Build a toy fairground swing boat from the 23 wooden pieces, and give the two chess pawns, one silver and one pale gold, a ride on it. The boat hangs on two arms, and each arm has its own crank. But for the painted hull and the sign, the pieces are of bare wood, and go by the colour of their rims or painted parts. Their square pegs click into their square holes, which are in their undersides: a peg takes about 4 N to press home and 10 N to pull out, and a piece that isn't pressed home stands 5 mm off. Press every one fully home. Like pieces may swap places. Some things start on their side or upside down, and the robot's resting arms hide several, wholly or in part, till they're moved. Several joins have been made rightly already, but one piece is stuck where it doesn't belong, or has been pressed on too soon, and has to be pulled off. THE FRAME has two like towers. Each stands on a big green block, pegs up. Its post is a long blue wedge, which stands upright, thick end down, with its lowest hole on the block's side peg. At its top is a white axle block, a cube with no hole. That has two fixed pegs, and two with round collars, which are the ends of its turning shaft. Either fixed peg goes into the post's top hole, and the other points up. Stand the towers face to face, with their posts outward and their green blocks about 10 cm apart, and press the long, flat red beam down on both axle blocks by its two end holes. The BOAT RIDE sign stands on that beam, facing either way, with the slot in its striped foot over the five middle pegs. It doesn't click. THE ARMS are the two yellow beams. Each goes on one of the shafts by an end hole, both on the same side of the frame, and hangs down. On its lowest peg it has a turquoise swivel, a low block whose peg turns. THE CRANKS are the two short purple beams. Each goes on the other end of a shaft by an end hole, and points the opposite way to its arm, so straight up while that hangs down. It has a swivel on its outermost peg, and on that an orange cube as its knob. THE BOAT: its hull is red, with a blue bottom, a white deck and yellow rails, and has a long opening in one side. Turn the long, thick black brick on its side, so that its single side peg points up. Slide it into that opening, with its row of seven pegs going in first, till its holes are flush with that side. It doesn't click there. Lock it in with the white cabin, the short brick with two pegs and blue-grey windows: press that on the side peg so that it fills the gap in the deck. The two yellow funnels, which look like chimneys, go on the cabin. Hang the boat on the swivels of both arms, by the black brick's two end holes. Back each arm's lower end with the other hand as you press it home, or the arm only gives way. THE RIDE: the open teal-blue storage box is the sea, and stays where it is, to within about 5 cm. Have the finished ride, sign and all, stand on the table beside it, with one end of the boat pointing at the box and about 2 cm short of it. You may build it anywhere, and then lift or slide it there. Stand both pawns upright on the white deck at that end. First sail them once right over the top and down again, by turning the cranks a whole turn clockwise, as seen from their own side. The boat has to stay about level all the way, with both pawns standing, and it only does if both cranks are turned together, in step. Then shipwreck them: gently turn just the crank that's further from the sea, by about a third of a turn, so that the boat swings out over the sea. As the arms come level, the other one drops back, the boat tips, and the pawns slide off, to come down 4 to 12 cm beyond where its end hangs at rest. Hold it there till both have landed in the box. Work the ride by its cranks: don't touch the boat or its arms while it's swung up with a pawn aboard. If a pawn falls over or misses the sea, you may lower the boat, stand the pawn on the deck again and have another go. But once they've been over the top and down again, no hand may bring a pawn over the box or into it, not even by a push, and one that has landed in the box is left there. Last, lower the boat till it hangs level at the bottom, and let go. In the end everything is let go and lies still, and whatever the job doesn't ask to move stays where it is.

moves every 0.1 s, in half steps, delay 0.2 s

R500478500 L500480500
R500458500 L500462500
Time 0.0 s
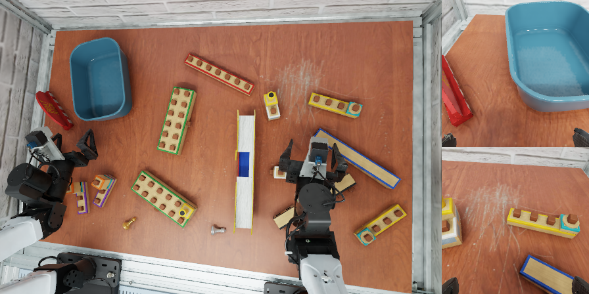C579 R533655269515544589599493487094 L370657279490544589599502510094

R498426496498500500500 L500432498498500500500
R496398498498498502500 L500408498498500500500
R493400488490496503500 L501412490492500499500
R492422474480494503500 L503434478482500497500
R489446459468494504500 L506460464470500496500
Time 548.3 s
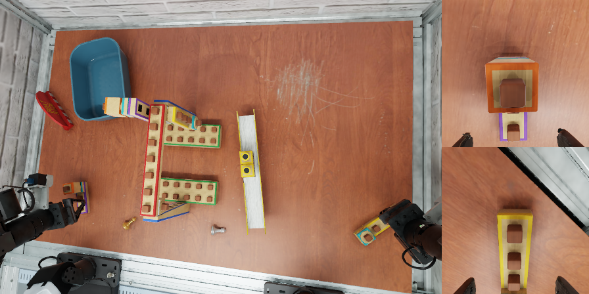C579 R579664223501600501560500420067 L367663228496597524598499518067

R493536492 L498536504
R493532492 L498530506
R493530492 L498530504
R491530491 L500528502
R491528491 L500528500
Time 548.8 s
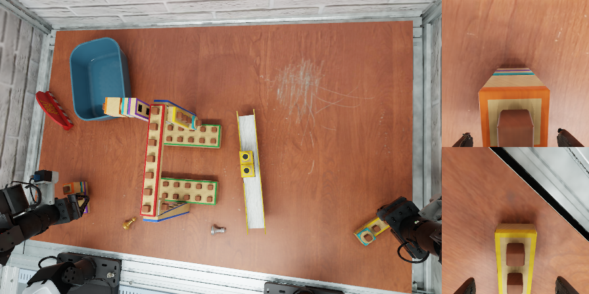C579 R579669223501600501560500420067 L366668230496597524598500518067

R491524491 L502524500
R491522491 L502522498
R491518491 L502518496
R491518489 L502518494
R489516489 L501518492
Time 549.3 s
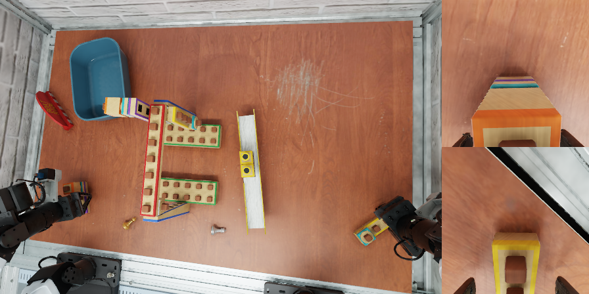C579 R580672223502600502560500420067 L366671231496597525598500518067

R489514487 L501518490
R487514487 L501516490
R487512487 L503514488
R487512487 L503514488
R487512487 L503514488
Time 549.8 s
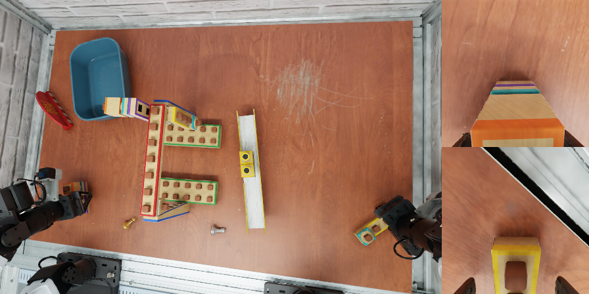C579 R580672224502600502560500420067 L366671232496597526598500518067

R487512487 L503514488
R487512487 L505514488
R489510489 L503514488
R494506494 L503514488
R498502496 L503514488
L503514488
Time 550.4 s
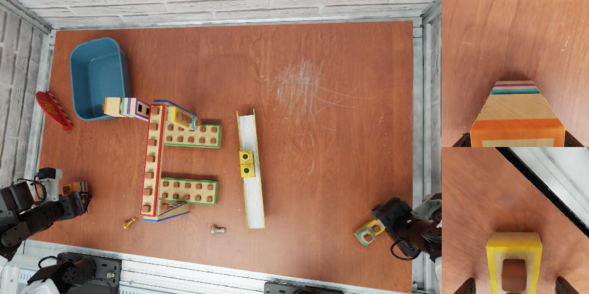C579 R579674222501600501560500420067 L366671232496597526598500518067

L503514488
L503514488
L503514488
L503514488
L503510490
L504506494
L502506494
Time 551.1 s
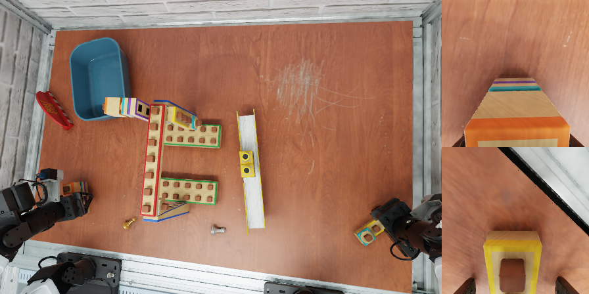C579 R578674222500600500559500420067 L366672231496597525598500518067

L502506494
L502506494
L502506494
L502506494
L502506494
L502506494
L502506494
L502506494
L503508492
L503512490
L503508492
L500504496
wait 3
